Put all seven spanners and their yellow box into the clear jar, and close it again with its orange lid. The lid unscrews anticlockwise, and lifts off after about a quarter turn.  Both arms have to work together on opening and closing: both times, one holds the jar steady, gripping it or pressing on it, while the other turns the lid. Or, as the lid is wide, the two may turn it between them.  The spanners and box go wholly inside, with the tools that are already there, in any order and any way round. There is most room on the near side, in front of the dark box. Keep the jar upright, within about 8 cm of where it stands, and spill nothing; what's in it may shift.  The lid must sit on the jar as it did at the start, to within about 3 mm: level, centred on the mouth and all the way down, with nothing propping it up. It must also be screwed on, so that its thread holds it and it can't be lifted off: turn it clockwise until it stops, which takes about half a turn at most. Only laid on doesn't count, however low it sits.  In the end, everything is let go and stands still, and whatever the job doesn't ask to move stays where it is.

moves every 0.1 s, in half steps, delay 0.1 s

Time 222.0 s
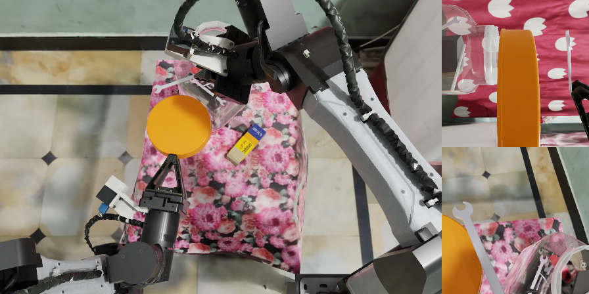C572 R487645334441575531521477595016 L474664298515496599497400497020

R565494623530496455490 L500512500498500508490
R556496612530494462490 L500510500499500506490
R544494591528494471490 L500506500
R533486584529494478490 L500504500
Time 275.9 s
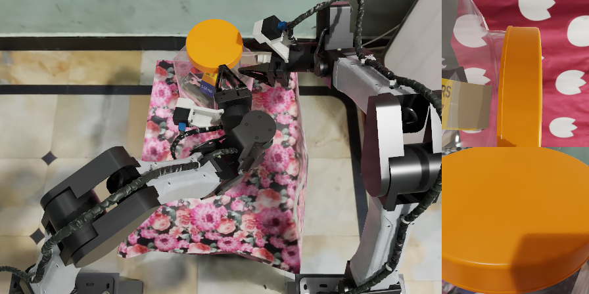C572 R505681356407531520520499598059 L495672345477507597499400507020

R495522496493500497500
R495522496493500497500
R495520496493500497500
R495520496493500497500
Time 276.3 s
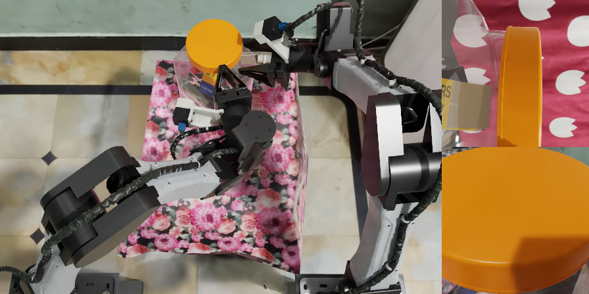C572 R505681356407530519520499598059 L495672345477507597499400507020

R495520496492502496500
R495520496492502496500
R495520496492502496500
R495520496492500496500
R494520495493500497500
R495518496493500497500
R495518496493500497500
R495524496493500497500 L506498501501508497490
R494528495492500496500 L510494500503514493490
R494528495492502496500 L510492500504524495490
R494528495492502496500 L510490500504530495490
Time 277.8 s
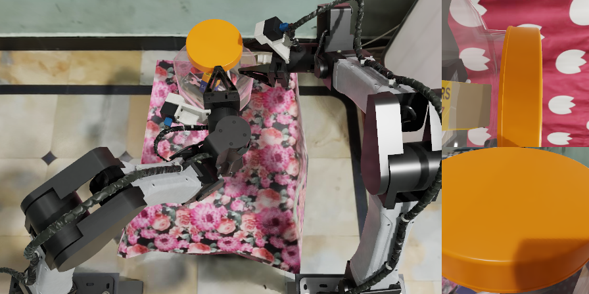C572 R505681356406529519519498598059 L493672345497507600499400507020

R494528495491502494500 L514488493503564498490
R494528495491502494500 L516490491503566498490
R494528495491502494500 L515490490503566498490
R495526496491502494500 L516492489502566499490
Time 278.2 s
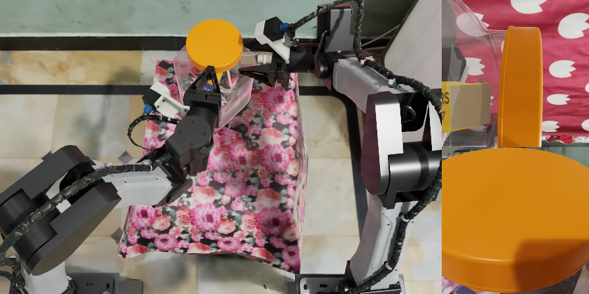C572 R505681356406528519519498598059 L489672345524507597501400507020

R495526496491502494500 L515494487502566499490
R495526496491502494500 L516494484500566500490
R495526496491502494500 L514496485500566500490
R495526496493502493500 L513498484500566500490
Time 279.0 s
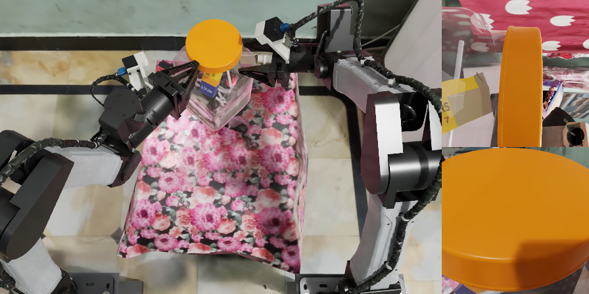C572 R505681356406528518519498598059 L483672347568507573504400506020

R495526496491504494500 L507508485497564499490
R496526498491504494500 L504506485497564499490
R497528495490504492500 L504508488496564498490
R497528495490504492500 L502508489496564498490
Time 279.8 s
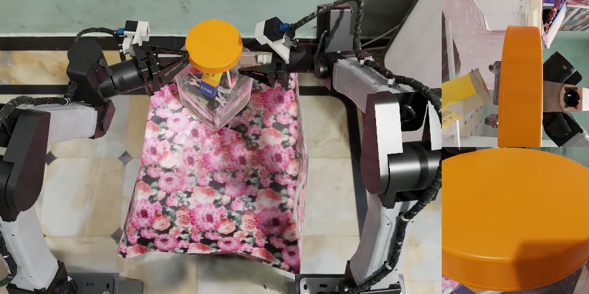C572 R505681356406528518519498598059 L478672353595505531505400503020

R497524495493502493500 L499508498495552496490
R498524497493504493500 L498508501495544496490
R498524497493504493500 L501508497493534497490
R498524497493502493500 L502506499493526497490
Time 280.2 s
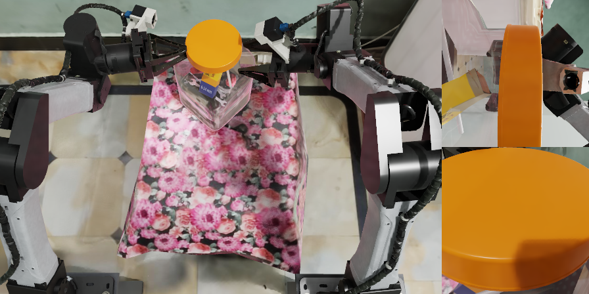C572 R505681356406528518519498598059 L478672355599504511504400502020

R498524497493502493500 L501506502496522498490
R498524497493504493500 L501506502496520498490
R498524497492504496500 L501504504496516498490
R498524497492504496500 L501500509499510498490
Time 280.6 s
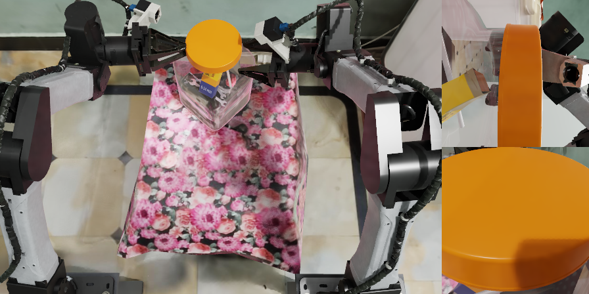C572 R505681356406528518518498598059 L477672356600504503504400501020

R498524497494504495500 L501500512499508498490
R498524497494504495500 L502500511
R498524497494504495500 L501500509
R498524497494504495500 L501500509
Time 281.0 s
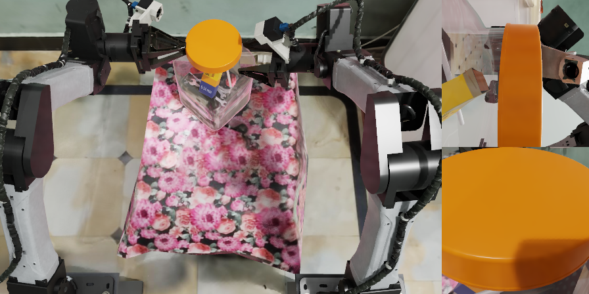C572 R505681356406528518518498598059 L477672356600503500503400501020

R498524497494504495500 L501500509
R498524497494504495500 L501500509
R498524497494504495500 L501500509
R498524497494504495500 L503500508
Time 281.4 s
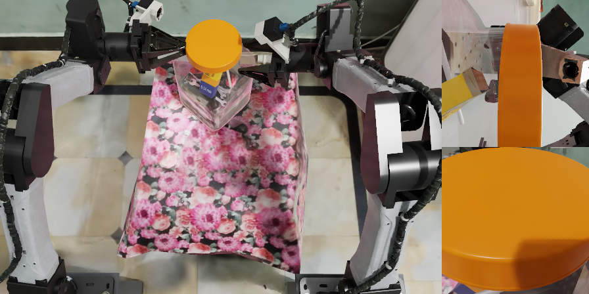C572 R505681356406528518518498598059 L477672357600503499503400501020

R498524497494504495500 L502500506
R498524497494502495500 L502500506
R497524495494502495500 L501500504
R498524497491504494500 L501500504
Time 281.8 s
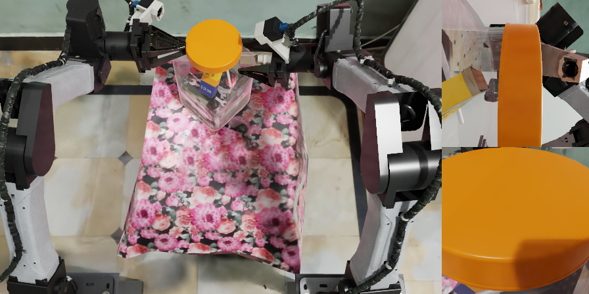C572 R505681356406528518518498598059 L477672357600503498503400501020

R498524497491504494500 L502500503
R498524497494504495500 L502500503
R498524497494504495500 L501500504
R498524497491504494500 L502500503
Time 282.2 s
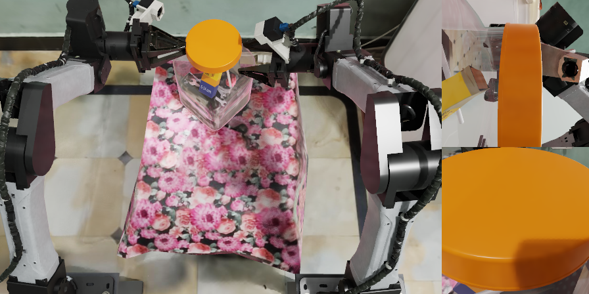C572 R505681356406528518518498598059 L477672357600503498503400501020

R497524495491504494500
R498524497491504494500
R498524497494504495500
R498524497494504495500
R498524497491504494500 L501500504
R498524497493504493500 L502500506500500500490
R497524495493504493500 L502500506500504500490
R498524497494504495500 L500500507501506502490
R498524497491504494500 L500500507
R497524495491504494500 L502500506503504501490
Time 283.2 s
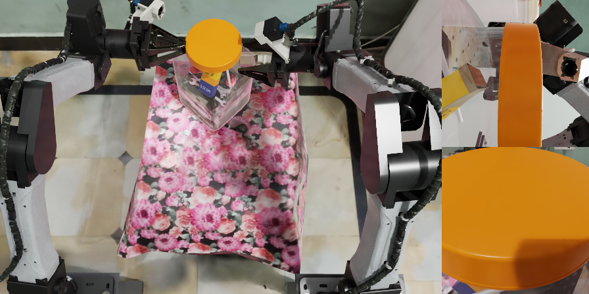C572 R505681356406529518519498598059 L477672357600502495502400502020

R498524497492502496500 L502500503
R499524496492502496500 L502500503
R499522496492502496500
R498522494492502496500
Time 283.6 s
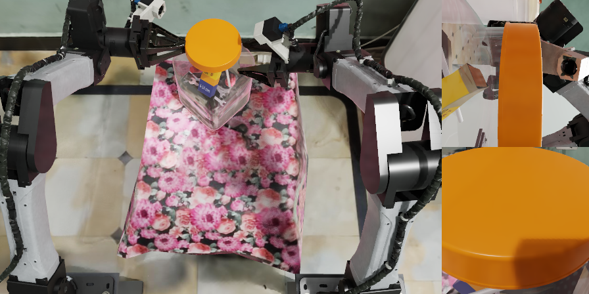C572 R505681356406529518519498598059 L477672358600502494502400502020

R498522494492502496500
R499522496492502496500
R499522496492502496500
R498522494492502496500
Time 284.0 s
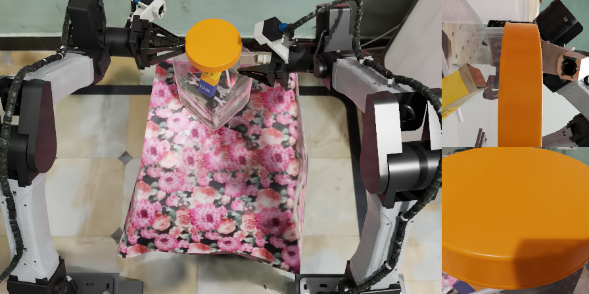C572 R505681356406529518519498598059 L477672358600502494502400502020

R498522494492502496500
R498522494492502496500
R499522496492502496500
R499522496492502496500
R498522494492502496500
R498522494492502496500 L501500502503500501521
R499522496492502496500 L501500502503500501521
R499522496492502496500 L503500501503500501518
R499522496492502496500 L503488491511506498500
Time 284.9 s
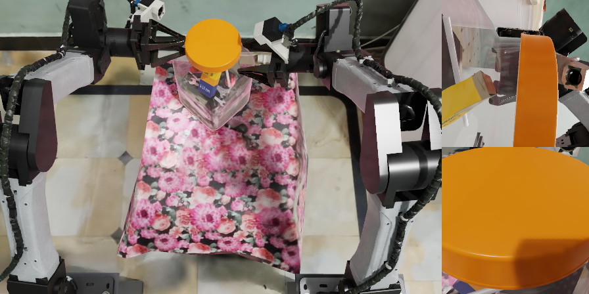C572 R505681356406529518518498598059 L477674359600504497504400508038

R498522497492504496500 L502488489512506496500
R498522497492504496500 L500488490512506496500
R498522497492504496500 L500488490512504496500
R499522496492504496500 L500490493511504498500
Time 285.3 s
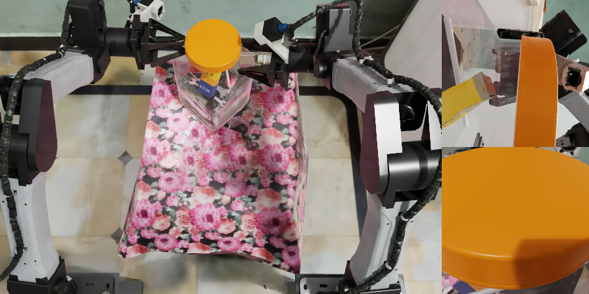C572 R505681356406529518518498598059 L477674359600504497504400506038

R499522496492504496500 L495490493509504499500
R499522496492504496500 L491490494504504499500
R502506496491504494500 L487490495
R507492495491504494500 L484490494
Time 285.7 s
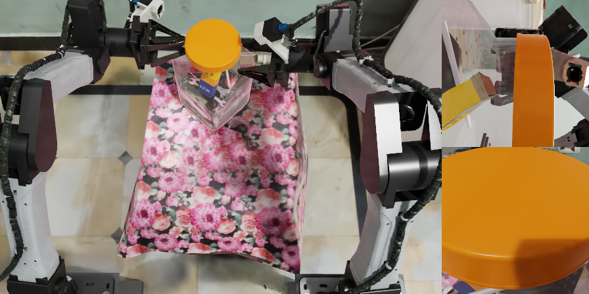C572 R505681356406529518518498598059 L477674359600504496504400501038

R522482492491504494500 L473490497496498498500
R538474488492504496500 L466488497496494498500
R555472484493504497500 L453480499499488498500
R567468481493502500500 L448468502499482498500
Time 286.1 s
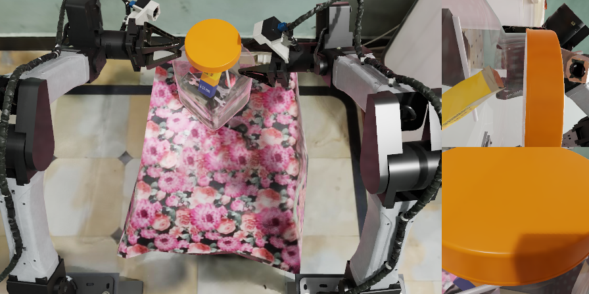C572 R506683356408533519519499598059 L472677358600504498504400504039

R561458480 L456458503502484499500
R553440485504498509500 L463442506506484498500
R546424500514498513500 L468428510513486498500
R543416509522498514500 L468422507513488498500
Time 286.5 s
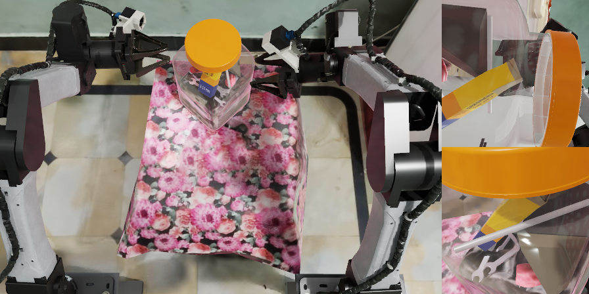C572 R513688351410540515521511597059 L467679358600504506504401510039

R541410513523498516500 L470424509516490499500
R537408516526498516500 L471430508513490498500
R535408515524498517500 L473436504512490499500
R533408516524498517500 L475440503511490498500
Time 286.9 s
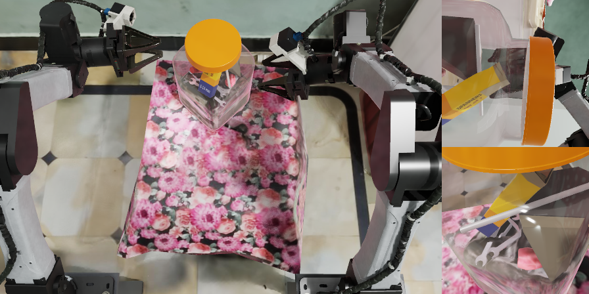C572 R516688350410541514520510597059 L464676359599504511504400508039

R533408516524498517500 L475438503511492498500
R530408518525500519500 L479438505512494499500
R524412517524500520500 L483440504512496499500
R520414518524500520500 L488442501512498499500
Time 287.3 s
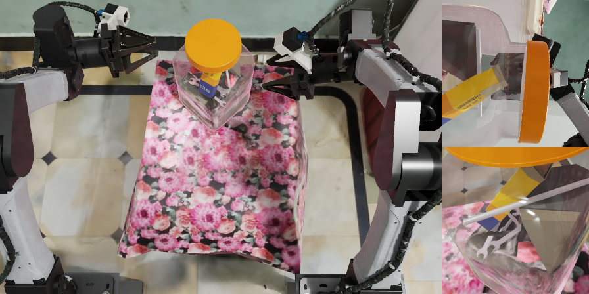C572 R518687350410542514520509598059 L462675360599505515503400508039

R517414517524500520500 L490446500512498499500
R517414517524500520500 L490448500512498499500
R517414517524500520500 L490448500512498499500
R514416517522500519500 L490454500509500499500
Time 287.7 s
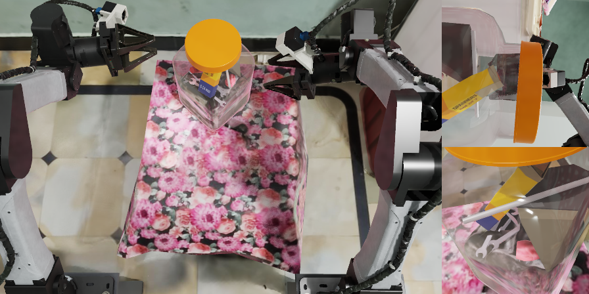C572 R519686350410541515521509597059 L461672360599504515503400506039

R506422513520498515500 L493470500506500498500
R496434508516496513500 L497490499
R494460502510496510500
R495488496502496506500 L502504499
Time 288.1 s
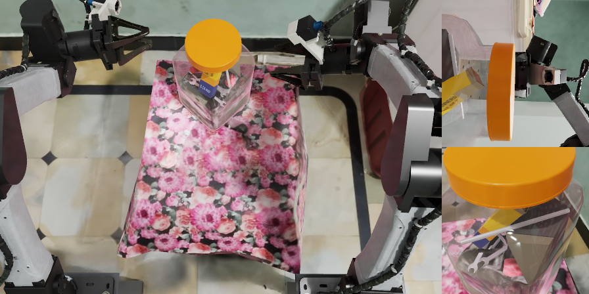C572 R521675353408533519520500598059 L460667360599503516503400503039

R497508495 L502506499
R498512497 L502506499
R500512500 L502508499
R500512500 L502508499
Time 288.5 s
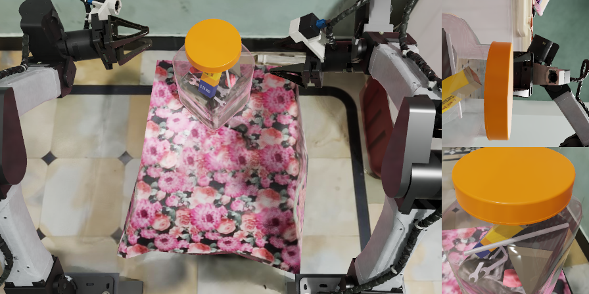C572 R520675352407532518519500598059 L460667360599503516503400503039

R500512500 L500508500
R500514500 L501508502
R500514500 L501508502
R500514500 L501508502
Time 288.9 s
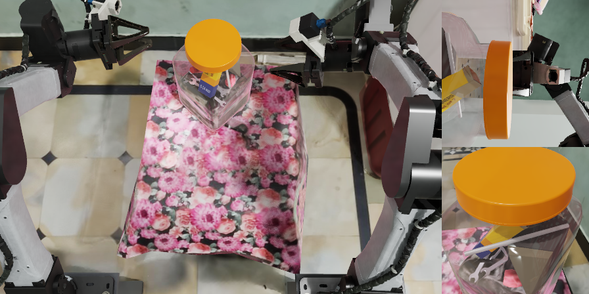C572 R520675352407532518519500598059 L460667360599503516502400502039

R500510500 L501508502
R500506500 L501508502
R503504501 L501506502
L500506500
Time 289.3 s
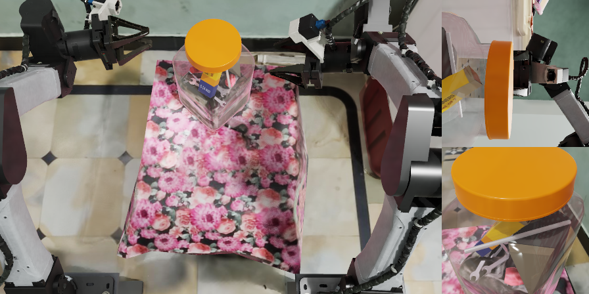C572 R520676352407532518519501598059 L460667360599503516502400503039

L500502500
hold
hold
hold
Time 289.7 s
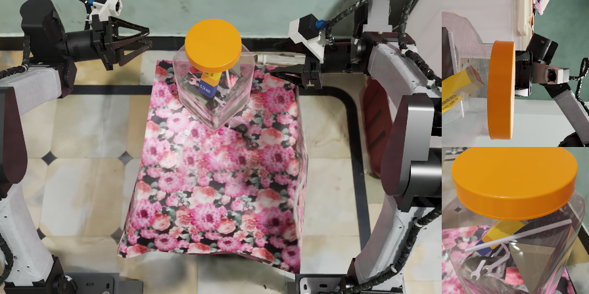C572 R520676352407532518519502598059 L460668360599503516502400503039

hold
hold
hold
hold
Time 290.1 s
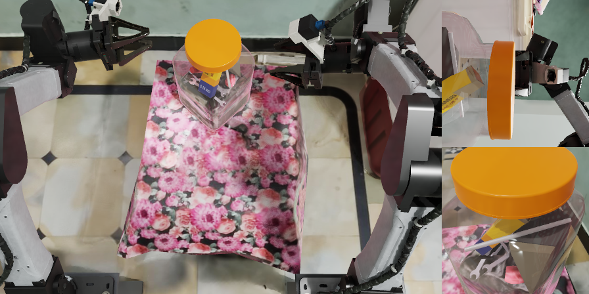C572 R520676352407532518519501598059 L460668360599503516502400503039

hold
hold
hold
hold
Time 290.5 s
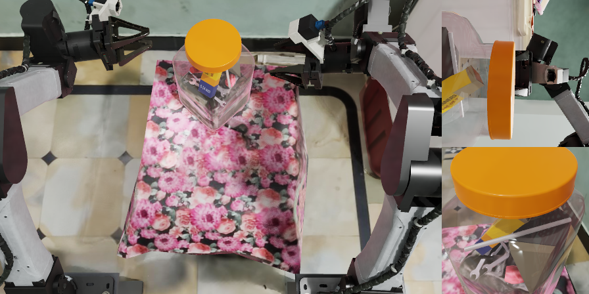C572 R520676352407532518519501598059 L460668360599503516502400503039

hold
hold
hold
hold
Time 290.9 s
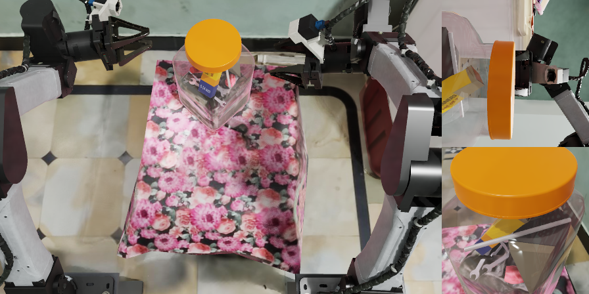C572 R520676352407532518519501598059 L460668360599503516502400503039

done
